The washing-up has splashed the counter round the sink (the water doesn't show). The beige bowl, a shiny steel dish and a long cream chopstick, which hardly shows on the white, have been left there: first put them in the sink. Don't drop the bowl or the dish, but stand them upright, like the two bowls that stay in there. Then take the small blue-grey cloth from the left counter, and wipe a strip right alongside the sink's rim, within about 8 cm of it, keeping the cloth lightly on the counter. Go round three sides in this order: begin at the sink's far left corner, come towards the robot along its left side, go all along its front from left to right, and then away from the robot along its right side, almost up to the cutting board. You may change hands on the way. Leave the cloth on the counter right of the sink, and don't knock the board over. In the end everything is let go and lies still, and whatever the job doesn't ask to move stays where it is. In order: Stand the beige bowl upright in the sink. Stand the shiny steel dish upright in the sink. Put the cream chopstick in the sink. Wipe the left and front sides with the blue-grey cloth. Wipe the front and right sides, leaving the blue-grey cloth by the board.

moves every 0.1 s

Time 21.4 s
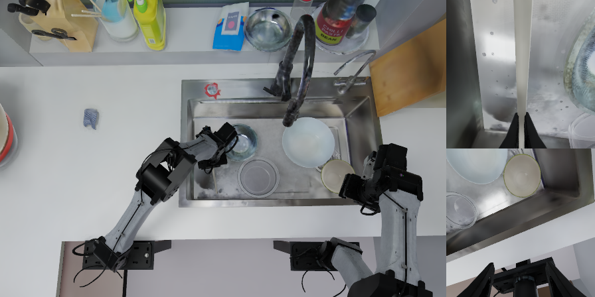C576 R595734274500600500591500459065 L492800310498600496599502517008

L502541501503499499492
L501525502
L500517501
L499513500
L497513498
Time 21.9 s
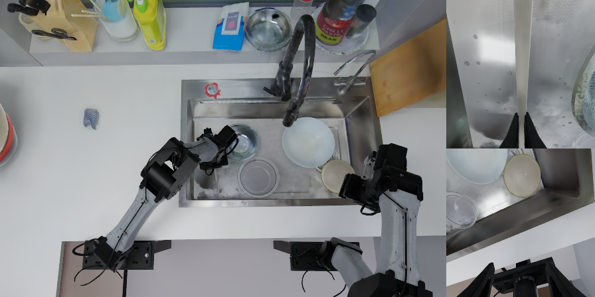C576 R595734274500600500591500459065 L494807311501600499598499518008

L496513496
L495513496
L495511496499500502516
L496506498500500501516
L498501500500500501513
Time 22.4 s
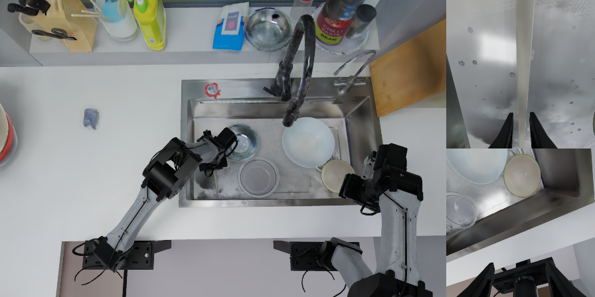C576 R595734274500600500591500459065 L493810309500600498598500518022

L499499501
L498499500
L498499500
L498499500
L498499500
L499499500
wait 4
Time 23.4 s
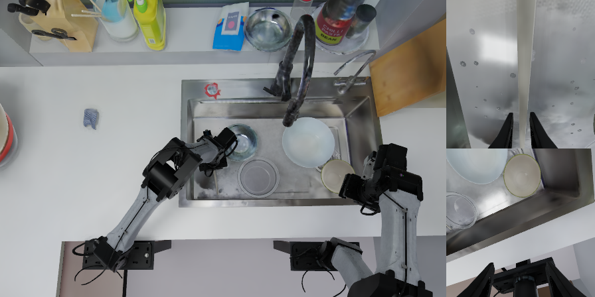C576 R595734274500600500591500459065 L493810310499600498598501518023

hold
hold
L500484501
L500469501
L502447501
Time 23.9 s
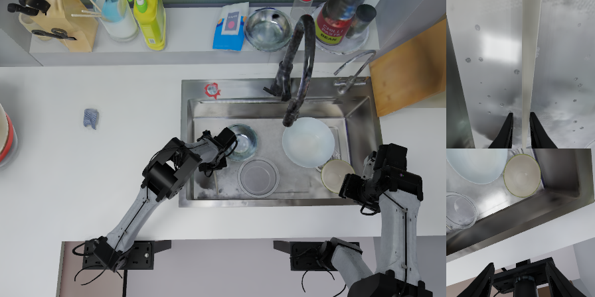C576 R595734274500600500591500459065 L492808309498600497598503518023

L505427504502500500500
L512413508505498503500
L515411508505497508500
L508412509506497512500
L497412509506496515500
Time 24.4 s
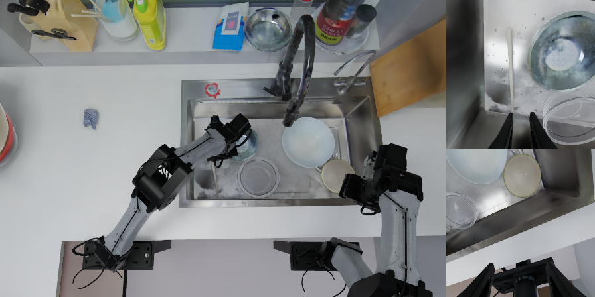C576 R595734274500600500591500459065 L500778314494600505598505519023

L469417507506497516500
L451420508507499515500
L432430508508502511500
L421439512508504508500
L413454514509506505500
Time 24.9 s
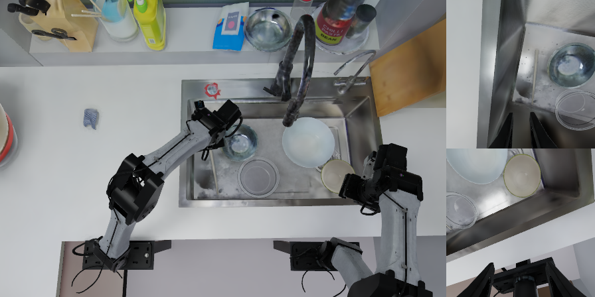C576 R595734274500600500591500459065 L482751317482597513597515521023

L416465517510508503500
L419475518512511500509
L424480522513513498509
L425483524515513497513
L427485526515514496509
